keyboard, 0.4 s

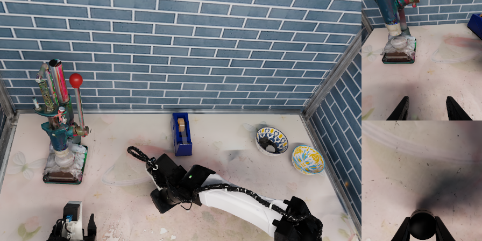R 68 855 390, -21 94 28, 79 0 61, 33. L -146 785 287, 0 39 92, 100 -1 1, 52. Camera 888, 11 77 63, 99 -14 0

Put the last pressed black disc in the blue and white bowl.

R> d94 r29 w38 e11 x13 L> x1
